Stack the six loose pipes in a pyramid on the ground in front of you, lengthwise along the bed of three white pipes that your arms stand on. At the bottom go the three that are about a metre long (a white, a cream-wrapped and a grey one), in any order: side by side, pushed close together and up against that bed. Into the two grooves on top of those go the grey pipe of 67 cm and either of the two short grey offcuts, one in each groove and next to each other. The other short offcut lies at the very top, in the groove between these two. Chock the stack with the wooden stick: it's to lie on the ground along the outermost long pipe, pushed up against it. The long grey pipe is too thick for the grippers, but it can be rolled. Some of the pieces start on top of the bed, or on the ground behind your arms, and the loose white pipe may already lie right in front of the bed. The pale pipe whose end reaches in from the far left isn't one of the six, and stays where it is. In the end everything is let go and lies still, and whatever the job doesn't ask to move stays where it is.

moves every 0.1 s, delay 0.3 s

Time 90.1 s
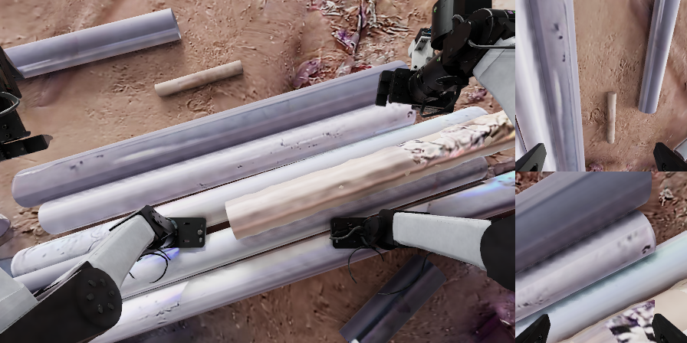C580 R577625311509599512597494477090 L409589293482593531473465590095

R511494456494527507500
R510494457494527508500
R509494460495527508500
R508494462495526508500
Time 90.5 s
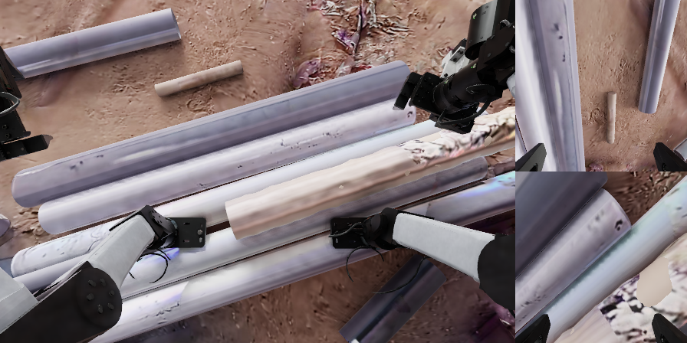C580 R584622303506599510587499451090 L409589293482593531473465590095

R506495464495526508500
R504495465495526508500
R500497471495518507500
R498497473496517507500
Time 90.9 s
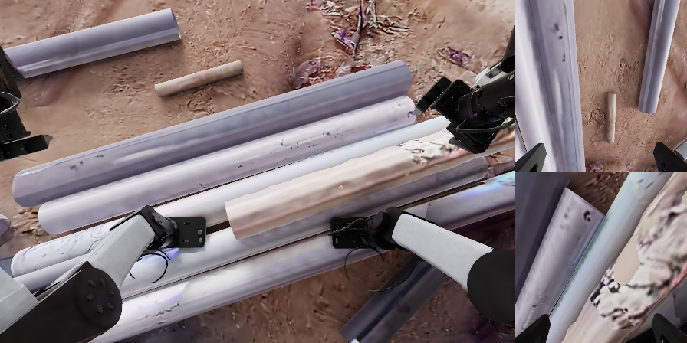C580 R590619296504599510571504429090 L409589293482593531473465590095

R498497474497516506500
R499496474497517506500
R496497478497512505500
R495499479496510505500
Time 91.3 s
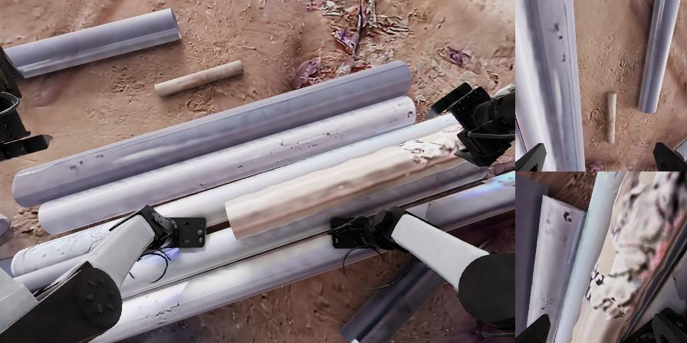C580 R592617291501599510555508417090 L409589293482593531473465590095

R495499480496510505500
R497498478497511505500
R496498479497511505500
R495498480497509504500
